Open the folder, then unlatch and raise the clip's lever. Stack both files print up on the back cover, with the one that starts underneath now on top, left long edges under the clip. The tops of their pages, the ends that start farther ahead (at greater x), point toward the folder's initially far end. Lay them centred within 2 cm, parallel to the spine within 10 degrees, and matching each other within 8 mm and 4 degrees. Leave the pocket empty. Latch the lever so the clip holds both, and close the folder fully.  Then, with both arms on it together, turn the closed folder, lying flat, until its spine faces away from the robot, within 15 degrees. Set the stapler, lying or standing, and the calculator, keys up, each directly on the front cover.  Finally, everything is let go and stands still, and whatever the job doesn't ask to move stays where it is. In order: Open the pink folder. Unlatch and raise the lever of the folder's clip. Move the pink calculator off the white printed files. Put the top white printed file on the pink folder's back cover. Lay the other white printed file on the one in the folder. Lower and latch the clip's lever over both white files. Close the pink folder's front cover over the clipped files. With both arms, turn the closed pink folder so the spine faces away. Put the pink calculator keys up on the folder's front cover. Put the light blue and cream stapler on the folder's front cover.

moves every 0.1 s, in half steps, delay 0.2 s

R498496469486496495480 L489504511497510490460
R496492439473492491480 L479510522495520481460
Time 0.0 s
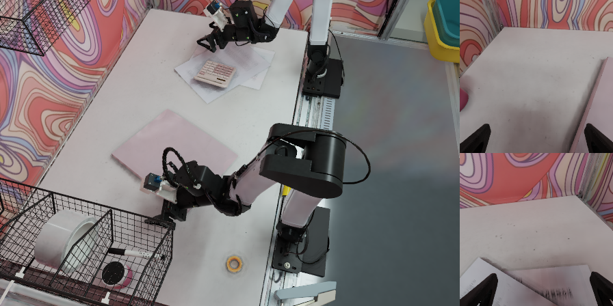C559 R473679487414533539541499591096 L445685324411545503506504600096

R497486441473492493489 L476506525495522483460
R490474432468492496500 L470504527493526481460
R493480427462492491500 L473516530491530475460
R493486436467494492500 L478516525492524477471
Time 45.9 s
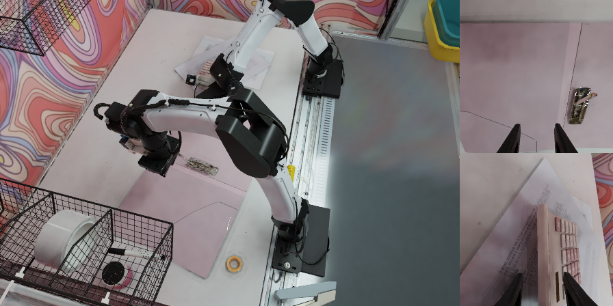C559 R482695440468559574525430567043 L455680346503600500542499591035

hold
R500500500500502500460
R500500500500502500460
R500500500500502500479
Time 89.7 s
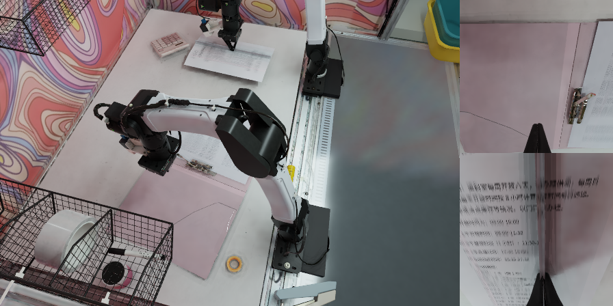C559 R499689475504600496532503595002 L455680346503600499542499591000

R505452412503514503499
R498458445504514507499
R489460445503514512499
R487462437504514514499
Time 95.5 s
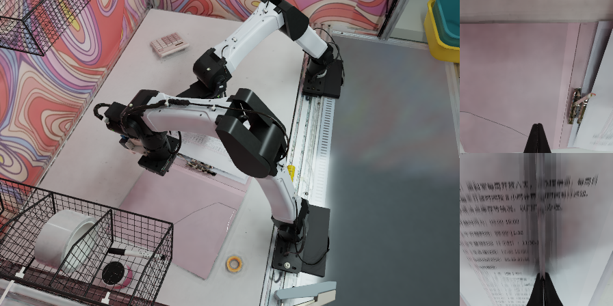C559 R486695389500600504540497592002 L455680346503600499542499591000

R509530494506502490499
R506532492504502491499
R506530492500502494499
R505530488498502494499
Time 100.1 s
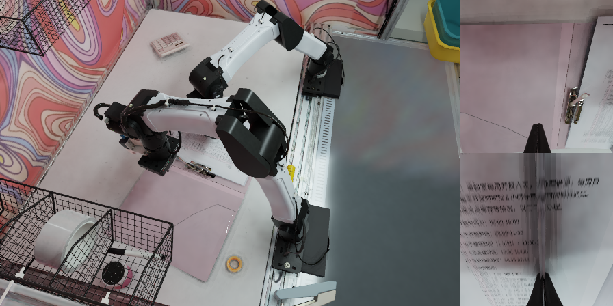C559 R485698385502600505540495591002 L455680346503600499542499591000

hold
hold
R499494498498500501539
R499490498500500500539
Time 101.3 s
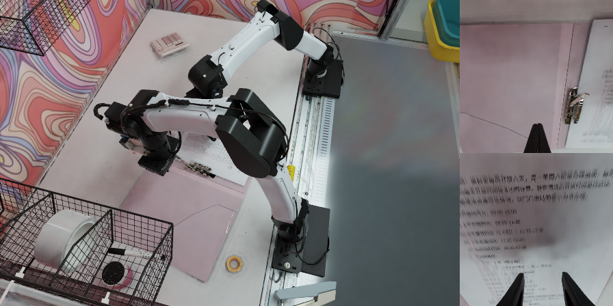C559 R487694386505600505541493591040 L455680346503600499542499591000

R507460519
R505484517
R502486516
R502486514
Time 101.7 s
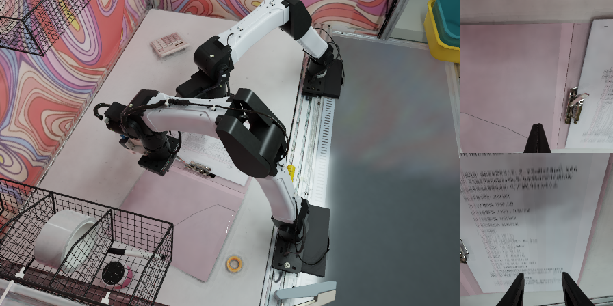C559 R490684388503600503541496591040 L455680346503600499542499591000

R501486512
R500486508
R499484504
R499488502
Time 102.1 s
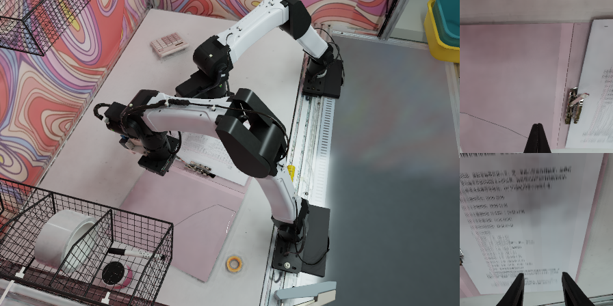C559 R490685389505600504541494591040 L455680346503600499542499591000

R498494501
hold
R498504501
R498504501
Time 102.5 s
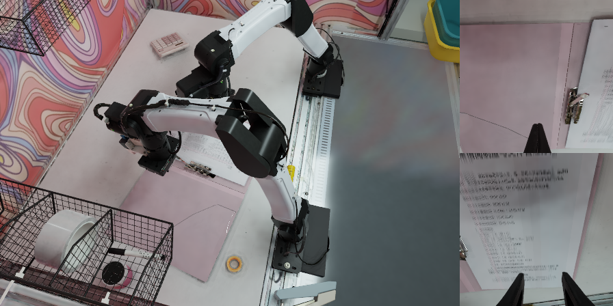C559 R490682389503600503540496591040 L455680346503600499542499591000

R498504501
R498504501
R498504501
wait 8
R501494502493502504460 L498518509
R502484506484502509460 L498536517
R505478511480504512482 L484546540
R502462506473504516500 L472554559
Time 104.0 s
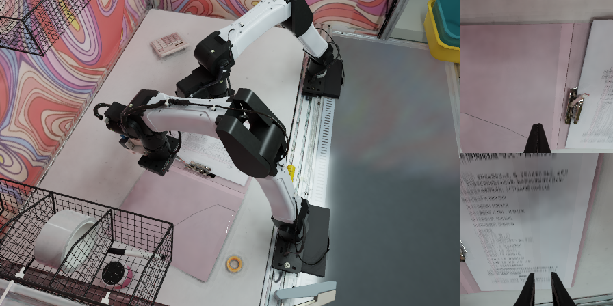C559 R490684390503600504541495591009 L454680346502600500542499591000

R495460497472502518500 L465548571
R497470497470502518500 L464538580
R500480500469502517500 L473530584503496505500
R499482496473500514500 L481524569503494503500
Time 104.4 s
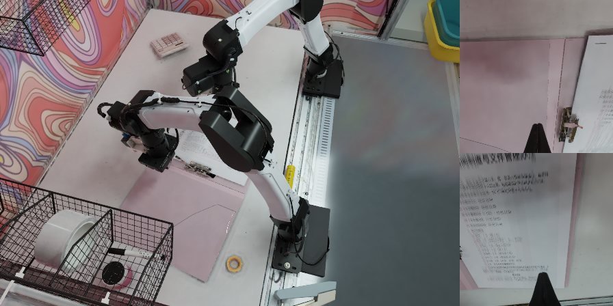C559 R492682395499600497543503590000 L452689353505600498542499591000

R495478495469500517500 L502520545
R495478495468500519500 L516514523
R501482502466500520500 L532502504
R499480502464502520500 L546494494
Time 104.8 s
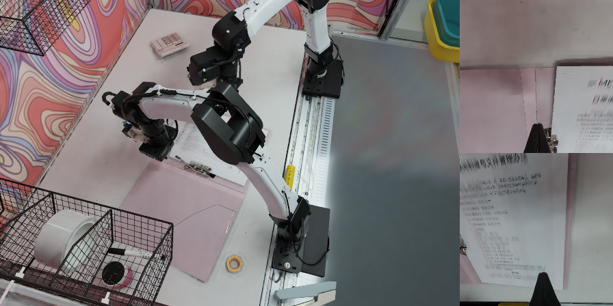C559 R494682398495599490545511589000 L450692362504600499542500591000

R494480500461502523500 L555464487
R493480498461500523500 L557438487506500507500
R491480496461500525500 L562434483506500509500
R490478494461498525500 L569442479503500505500
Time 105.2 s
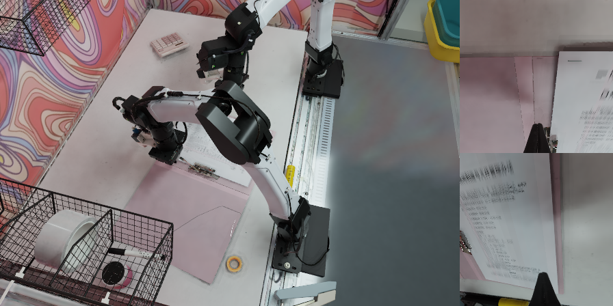C559 R497683404488597478548525584000 L457693360506600497541500591000

R490478494462498527500 L576464475
R490478494460498527500 L578478473
R488476495460498527500 L579496470
R488476495460498527500 L574506474
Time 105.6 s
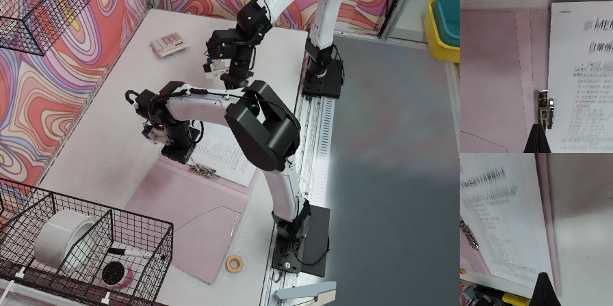C559 R499684409480592466548539578000 L468685356504600499541500591000

R486474495460496529500 L563522479
R488472493462496529500 L548530485503498505500
R486470485469494525500 L528524495503498505500
R483468484471494524500 L515524502506498507500
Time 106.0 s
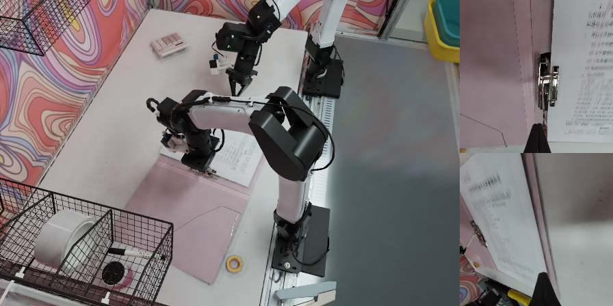C559 R501686413473585455548552570000 L481688350505600497541500591000

R484468486471492524500 L508524506506498507500
R489472490473494524500 L509524504506500507500
R489472489477494521500 L506518507503500505500
R488470485479492522500 L500514508505500505500
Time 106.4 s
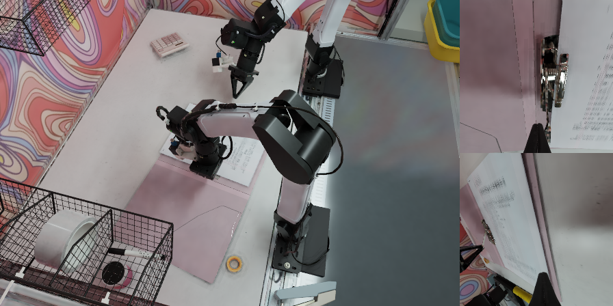C559 R501686415468579448547561564000 L485693348505600497540500591000

R486468487479492522500 L497512511505500505500
R489470489479494520500 L498516509
R491472490479494520500 L500520506
R491472488479494520500 L502522506
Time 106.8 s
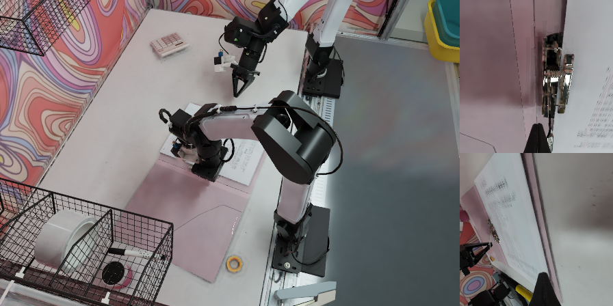C559 R502686416464575444545566560000 L485695348504600498541500591000

R490470486482492519500 L502520506
R488468485484492519500 L502516506
R487466481486492518500 L503514505
R489470482488492516500 L505512503
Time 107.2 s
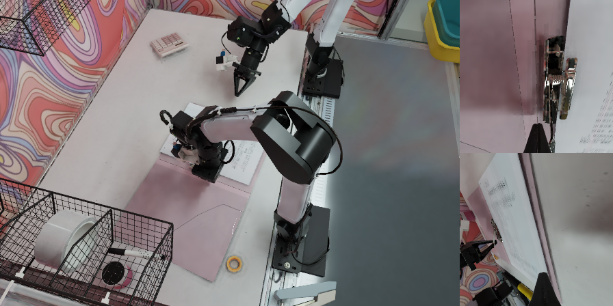C559 R502687417462572441544570556000 L485697349502600499541500591000

R489472482489492513500 L505512503
R490472484489492513500 L505508503
R490476486493494512500 L505506503
R494482491494496510500
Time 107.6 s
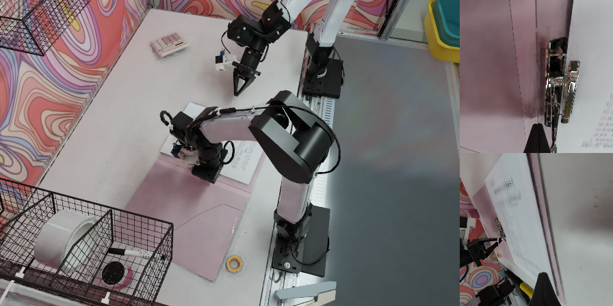C559 R502685416461569439542572555000 L484698349502600499540500591000

R497492495497498505500
hold
hold
R502504499
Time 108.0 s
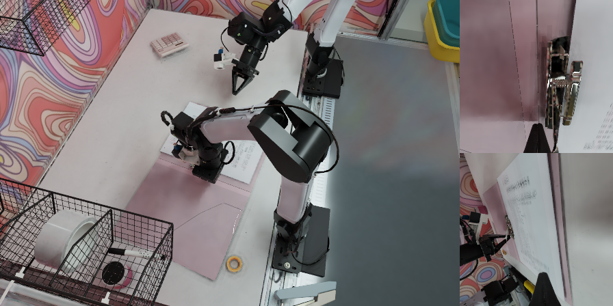C559 R500682415459565436537576553000 L485698349503600499540500591000

R502504501
R501504502
R501504502
hold
hold
R501504502
R501504502
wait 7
L501482498
L501464498
L504450499
L497440505
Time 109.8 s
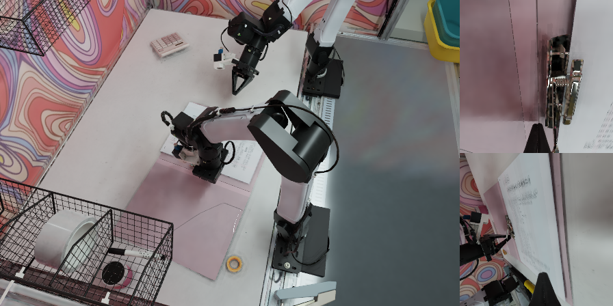C559 R500682415459565436537576553000 L486698349504600499540500591000

L497446513504500507500
L500460516502498508500
L502472516502498506500
L500474516502498506500
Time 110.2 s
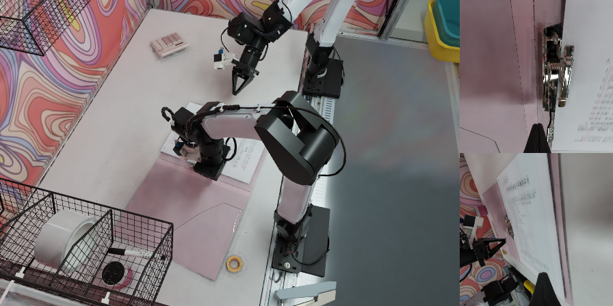C559 R500683415459565436537576553000 L487694349505600498541500591000

L494474516504498507500
L489476513504498507500
L486476510505498509500
L484476509505498509500
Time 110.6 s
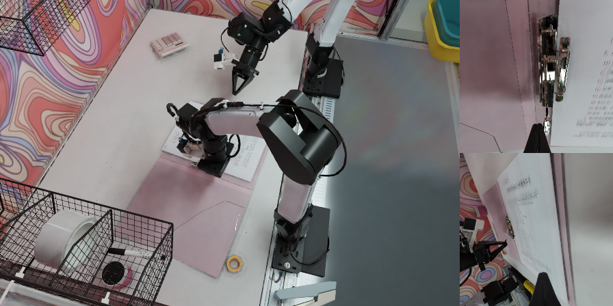C559 R500683415459565436537576553000 L490693350506600497541500591000

L484476509505498509500
L486476510505498509500
L486480510504500507500
L491486505503500505500
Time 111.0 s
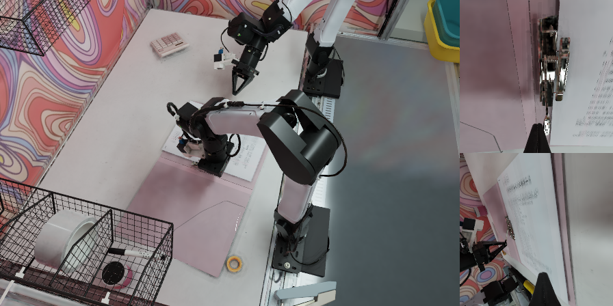C559 R500683415459565436537576553000 L489693351506600497540500591000

L494494502
hold
hold
hold
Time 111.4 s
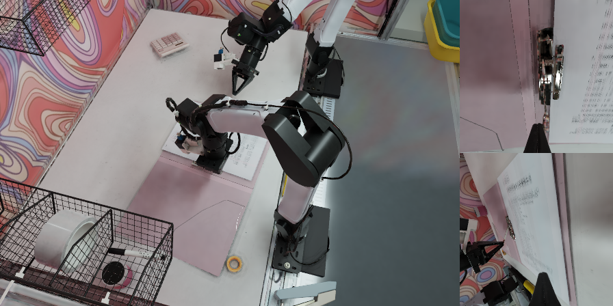C559 R500683415459565436537576553000 L488690352503600500540499592000

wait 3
L499488498500496500500
L499474498500494500500
L503472503
L506478509
L509492504
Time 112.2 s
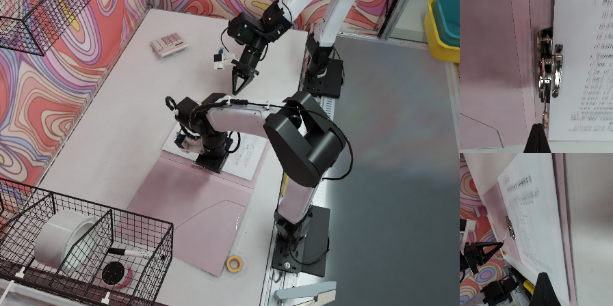C559 R500683415459565436537576553000 L488688352503600500540499592000

L512504505
L510510506
L508512506
L507512504
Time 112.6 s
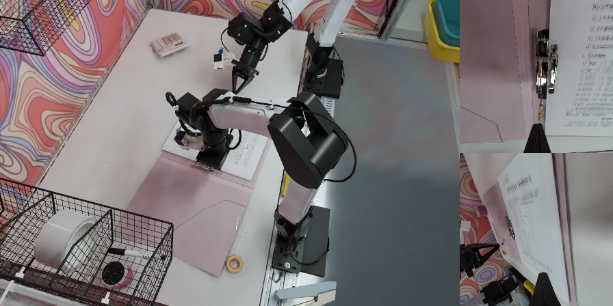C559 R500683415459565436537576553000 L488686353503600500538499592000

L505512503
L504512501
L504512501
L504512501
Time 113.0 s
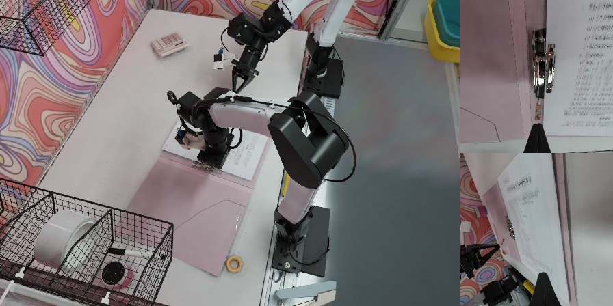C559 R500683415459565436537576553000 L489686354502600500538499592000

L504512499
L505512497
L505510497
L503508497
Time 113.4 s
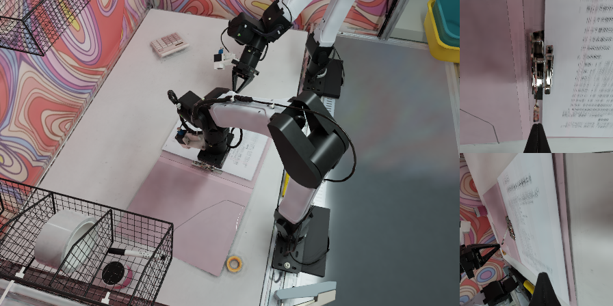C559 R500683415459565436537576553000 L489687354502600501538499593000

L501504498
hold
hold
hold
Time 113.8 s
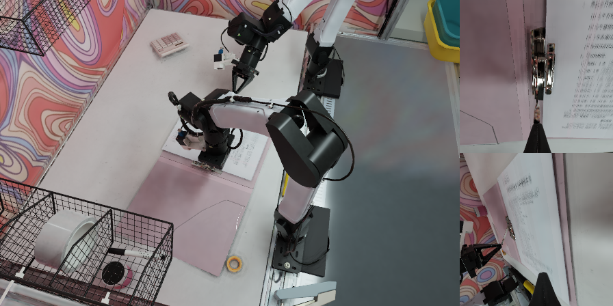C559 R500683415459565436537576553000 L489688354503600500538499593000

L501512498
L503524497
L504534499
L501534502
L497522505
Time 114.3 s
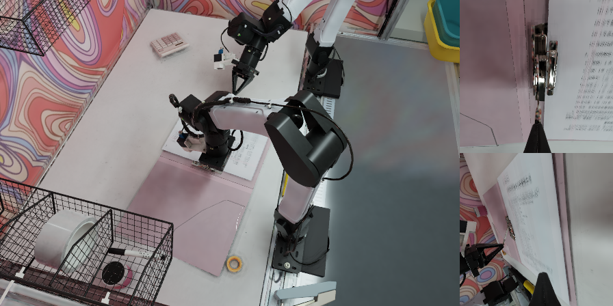C559 R500683415459565436537576553000 L490690353504600499538500593000

L496516507
L496516507
L497518505
L497514505
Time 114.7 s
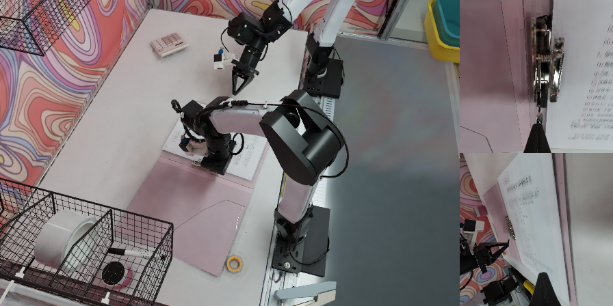C559 R500683415459565436537576553000 L491694353504600499538500593000

L495512505
L495512505
L497516503
L499512502
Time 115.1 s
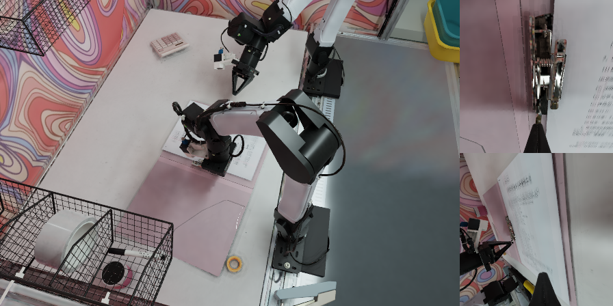C559 R500683415459565436537576554000 L491696353504600499538500593000

L497506503
L497506503
L497506503
L497506503
L497506503
L497506503
L497506503
L492488502
L487472499
L461474492
L434476487
L418492495
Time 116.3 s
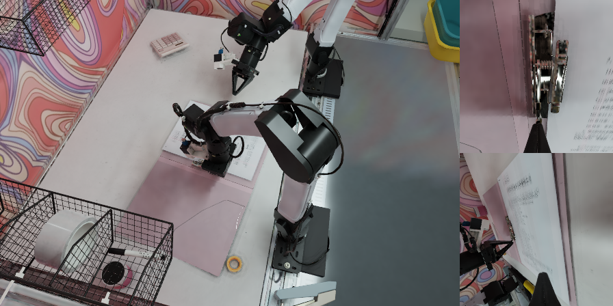C559 R500683415459565436537576554000 L490697353504600499538500593000

L422508504
L452512515500506500500
L474508519501506504500
L490494540503504505500
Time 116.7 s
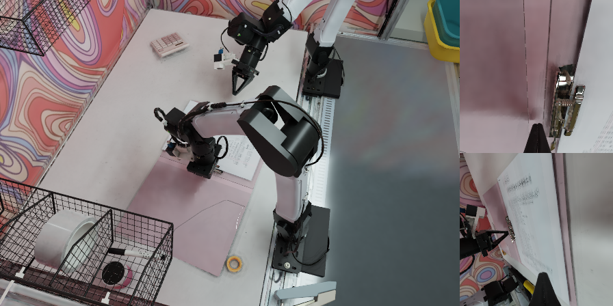C559 R500683415459565436537576554000 L480699352505600499536500593000

L495488559503502505500
L500488579503502505500
L504488584
L507488581
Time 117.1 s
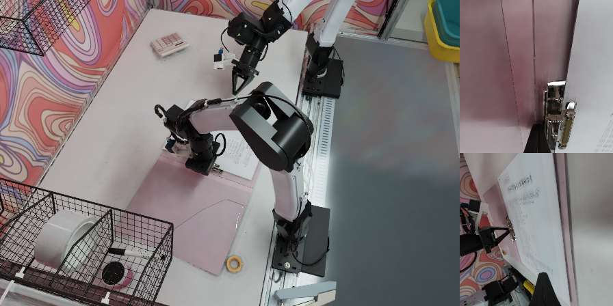C559 R500683415459565436537576554000 L480700357504600497539501592000

L511488578
L513488577
L516486574
L516486574501496498500
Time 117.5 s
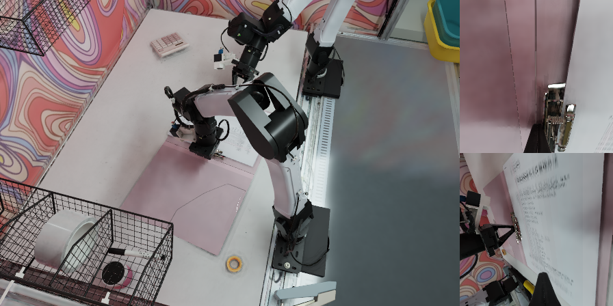C559 R500683415459565436537576554000 L481700370502600498540501592000

L518486574
L512486551
L509488527
L502464501
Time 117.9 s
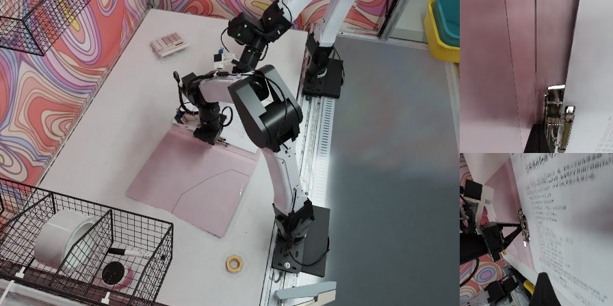C559 R500683415459565436537576554000 L483700381501600498540501591000

L500440492
L500428469512496499500
L502422446523494502500
L503420427533492506500
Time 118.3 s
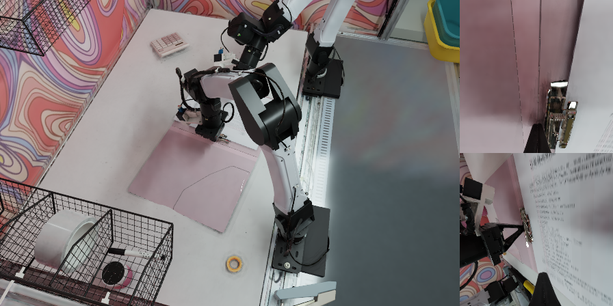C559 R500683415459565436537576554000 L485699382502600497540502592000

L500432423538494509500
L498446432542496509500
L501458435542498509500
R494502485 L499462436544498511500
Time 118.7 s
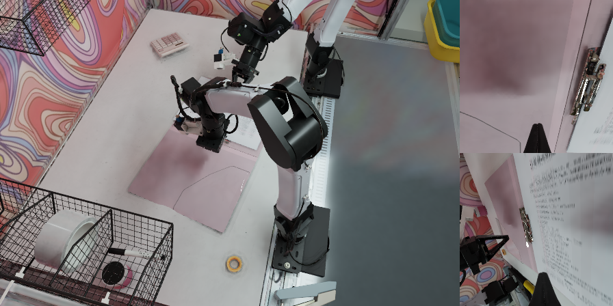C559 R500683415459565436537576554000 L486691368500600508534493594000

R487506468 L498464438545500513500
R480508456 L498464440545502513500
R470500448 L499468442543504515500
R459490449498506509500 L501470442543506515500
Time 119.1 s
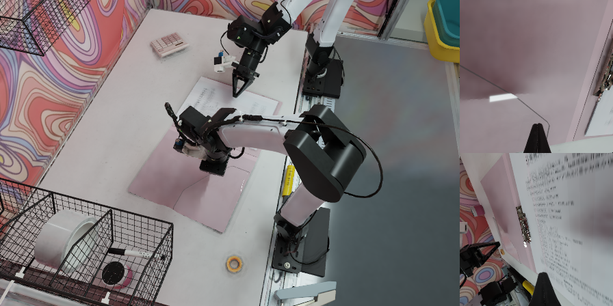C559 R501685413461567436539574554000 L488689353496597524527478594000

R451482449497508511500 L502472439543506515500
R457478464497508511500 L500472469535510513500
R457480464497508511500 L502474468535512515500
R458482459497506511500 L508476461537512515500
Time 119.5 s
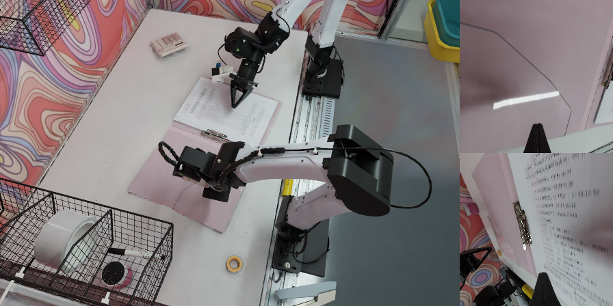C559 R499688405463568437540573555000 L488688339490591539521463591000

R457486447496504509500 L510478437541506514500
R462484460496504509500 L509476464531510515500
R462482460496506509500 L513478472533516516500
R461484457496506509500 L513482465538516517500
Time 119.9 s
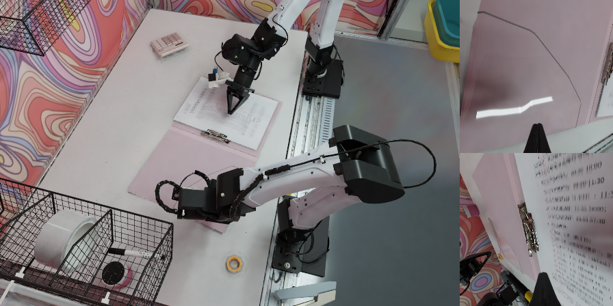C559 R496690400462568438540573555000 L488688328485585550518452586000

R461486448496506509500 L512486445539506514500
R464484458496504509500 L510482466533510516500
R470480475496506509500 L501474479529514521500
R474476486496504509500 L490472480527512524500
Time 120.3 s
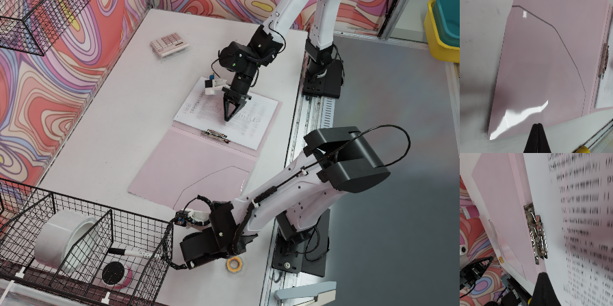C559 R494691394462569438540573555000 L490690319483577561517441579000

R478478489496504509500 L485474475525506522500
R480478489496502509500 L486474477522504521500
R480478489496502509500 L488472485520502520500
R482478488496502509500 L486472487517502518500
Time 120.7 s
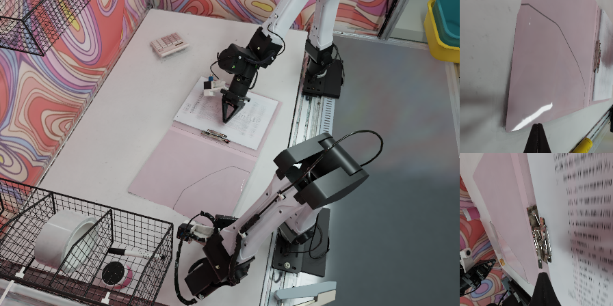C559 R493691393460568439541573555000 L491691313482571569522435573000

R485480490496502507500 L487472489516500514500
R490486492497500505500 L487472489516498514500
R493492498 L487472489518498512500
L487474489518496512500
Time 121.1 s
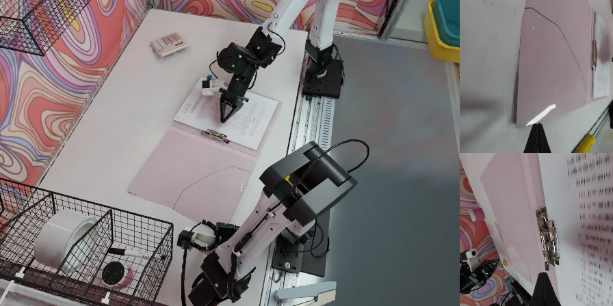C559 R491689392458566438539575554000 L491692310481567572525433570000

L486472495515498510500
L488470501513496511500
L488468503511496510500
L488470503512496507500
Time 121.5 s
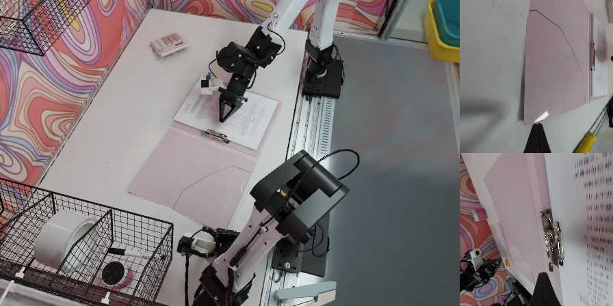C559 R490688392457566438538575553000 L491692308480565574526431568000

L488470503512496507500
L488470503510494508500
L488474503510494506500
L493482506507496504500
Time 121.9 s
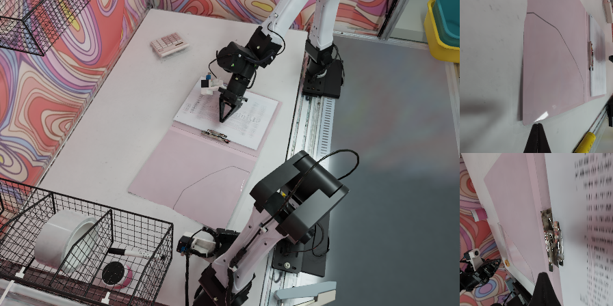C559 R490688392457566438538575553000 L490691308479563574527431567000

L495488503
L498494501
hold
hold
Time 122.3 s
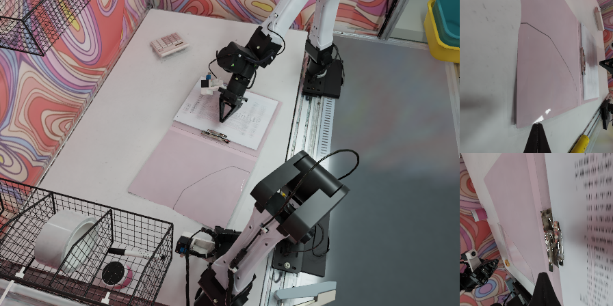C559 R490688392457566438538575553000 L489689309476560577527428564000

hold
hold
hold
hold
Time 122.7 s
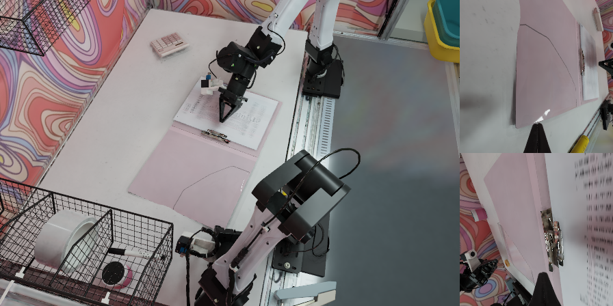C559 R490688392457566438538575553000 L489688309476559577527428564000

R495516483500502500500 L493514498497506497540
R489528468500504500500 L487522497496512493540
R486532462500506500500 L485530498495514491536
R483526467499508502500 L494536502497512490511
R480514479495510505500 L505538505495508491506
